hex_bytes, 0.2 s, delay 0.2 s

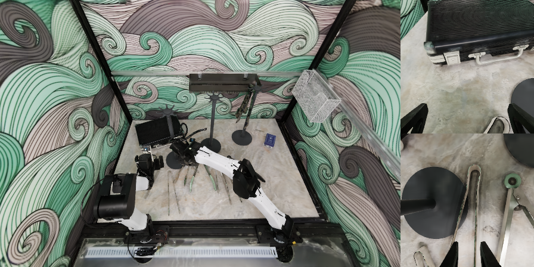R -68 809 482, -10 90 42, 98 16 -12, 25. L -284 823 506, -16 51 85, 98 1 18, 94. Camera 887, 0 76 65, 100 0 0

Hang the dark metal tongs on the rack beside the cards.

800800800800800800BE8800800800800800800000
